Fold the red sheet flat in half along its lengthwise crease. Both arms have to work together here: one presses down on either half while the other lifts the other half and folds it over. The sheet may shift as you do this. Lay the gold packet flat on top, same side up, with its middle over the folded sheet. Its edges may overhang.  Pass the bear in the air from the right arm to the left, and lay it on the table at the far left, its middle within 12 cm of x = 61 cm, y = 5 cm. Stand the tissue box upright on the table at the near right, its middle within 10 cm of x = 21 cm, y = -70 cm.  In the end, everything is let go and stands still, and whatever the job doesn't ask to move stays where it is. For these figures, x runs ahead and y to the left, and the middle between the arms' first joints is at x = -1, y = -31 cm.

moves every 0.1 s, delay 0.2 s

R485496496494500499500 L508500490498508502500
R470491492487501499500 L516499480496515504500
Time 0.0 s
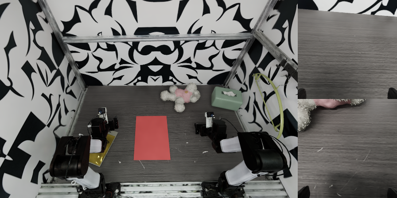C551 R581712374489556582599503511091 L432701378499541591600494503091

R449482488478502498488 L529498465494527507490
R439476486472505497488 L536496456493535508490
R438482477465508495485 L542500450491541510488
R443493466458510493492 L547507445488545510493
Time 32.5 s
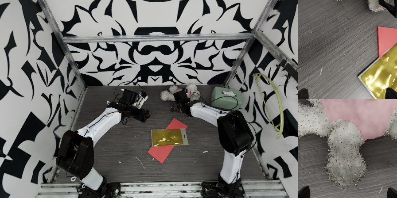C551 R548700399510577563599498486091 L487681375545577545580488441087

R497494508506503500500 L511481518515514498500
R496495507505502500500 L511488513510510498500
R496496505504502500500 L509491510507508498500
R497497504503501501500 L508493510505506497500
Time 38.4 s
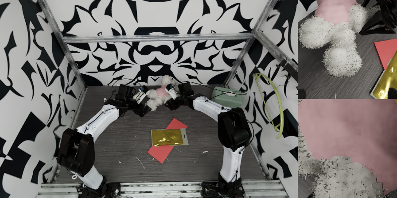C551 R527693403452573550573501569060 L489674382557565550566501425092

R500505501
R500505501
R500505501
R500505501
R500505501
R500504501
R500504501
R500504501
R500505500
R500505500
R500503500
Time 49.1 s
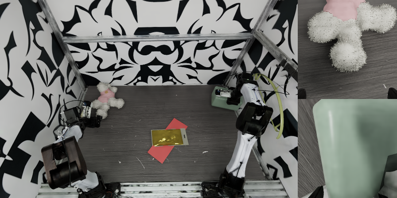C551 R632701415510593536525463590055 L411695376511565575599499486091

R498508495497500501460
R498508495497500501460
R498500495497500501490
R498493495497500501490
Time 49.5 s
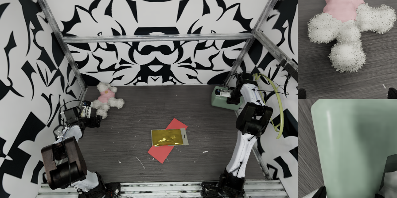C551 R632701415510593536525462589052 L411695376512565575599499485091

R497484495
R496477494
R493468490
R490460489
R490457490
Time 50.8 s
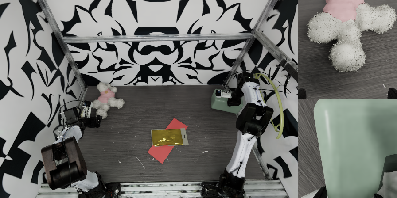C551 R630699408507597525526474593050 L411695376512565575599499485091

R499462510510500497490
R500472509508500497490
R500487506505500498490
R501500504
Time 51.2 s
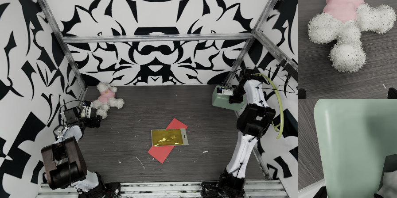C551 R629690408508595531526468591050 L411695376512565575599500485091

R502507503
R502508502
R502508501
R501508500
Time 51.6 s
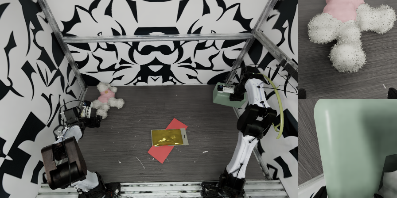C551 R629686410509594534525465590050 L411695376512565575599500485091

R501508499
R501506499
R501504500
R501503500
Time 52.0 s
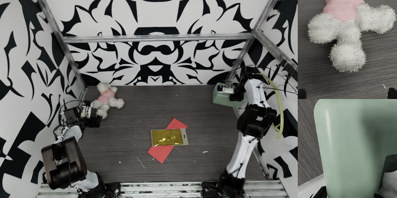C551 R629687410510593534525464590050 L411695376512565575599500485091

R500503500
R495503483
R489503466
R482498445
R480480440504500499490
R481470443509500497490
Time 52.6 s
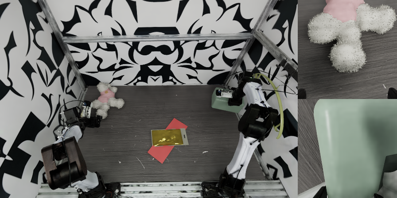C551 R626694401508596528526471592050 L411695376512565575599500485091

R481472445510500497490
R481481443508500498490
R479489440505500499490
R479492439503500499490
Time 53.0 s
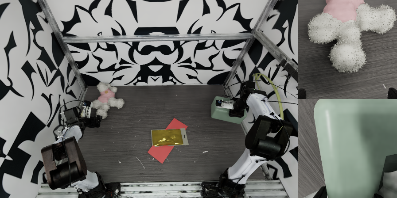C551 R619689379509595530526469591050 L411695376512565575599500485092

R478493438
R478494439
R478497439
R481507446
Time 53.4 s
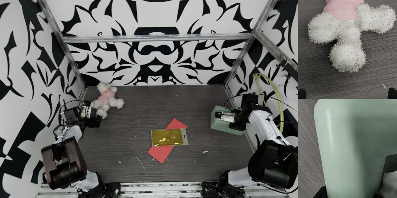C551 R612688359510594533526465590050 L411695376512565575599500485092

R484516453
R489527470
R494532483
R497528495
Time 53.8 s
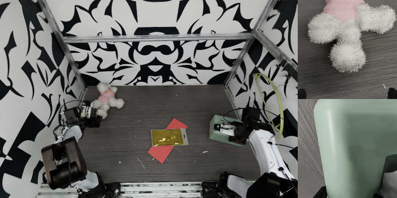C551 R606689342510593535525463589050 L411695376512565575599500485092

R500521503
R501514506503500499490
R501513506503500500490
R500509504
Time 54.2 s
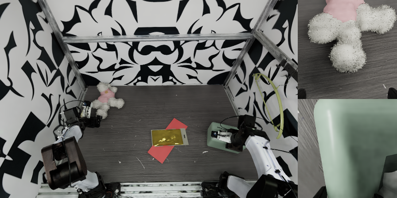C551 R605698338509594532526467591050 L411695376511565575599500485092

R500506503
R500504502500500500514
R499504500499500500511
R499504499499500501510
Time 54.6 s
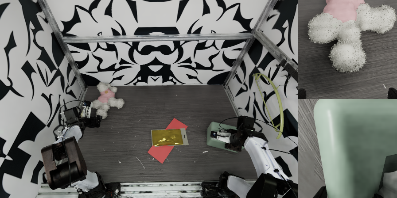C551 R605700340510593535526464590050 L411695376511565575599500485092

R498505495497500501500
R497495493497500501500
R497484491497500501500
R495466485497500501500
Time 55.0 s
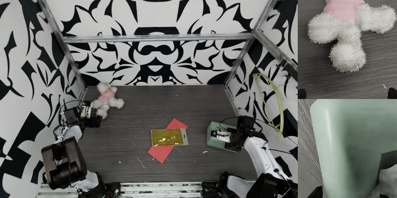C551 R606700341511593536525462589061 L411695376511565575599500485092

R494449481
R493452479
R493464475495499502500
R493486477492499503500
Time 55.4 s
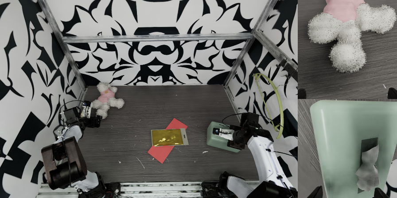C551 R605688340512591539525459588061 L411695376511565575599500485092

R494496481492499503500
R495500486494499502500
R496499490496499501500
R497498493
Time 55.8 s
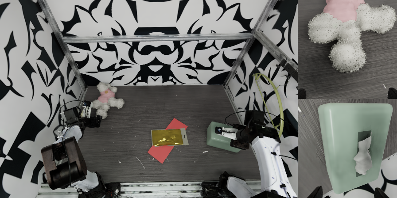C551 R604683336511593536525462589061 L411695376511565575599500485092

R498497494
R499497496
R499497497
R500499498
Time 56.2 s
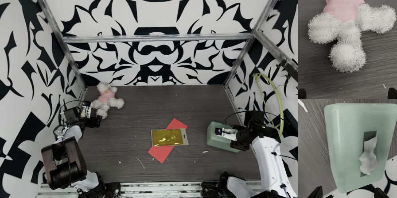C551 R604683335510594534526465590061 L411695376511565575599500485092

hold
hold
hold
hold
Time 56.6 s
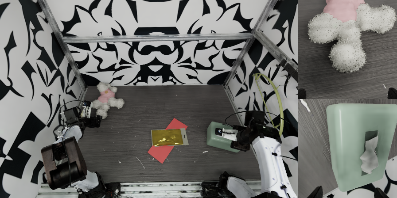C551 R603682334510594533525465590061 L411695376511565575599500485092

hold
hold
hold
hold
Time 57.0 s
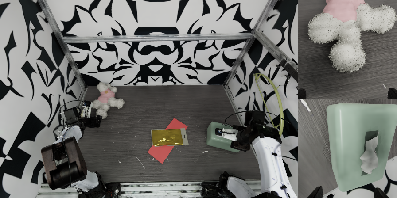C551 R603682334510594533525465590061 L411695376511565575599500485092

hold
hold
hold
hold
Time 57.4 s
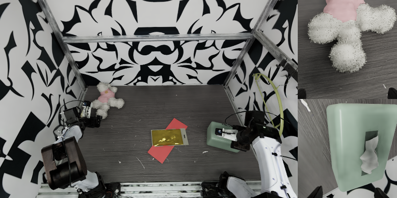C551 R603682334510594533525465590061 L411695376511565575599500485092

hold
hold
hold
hold
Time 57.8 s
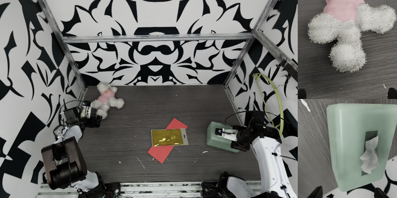C551 R603682334510594533525465590061 L411695376511565575599500485092

done
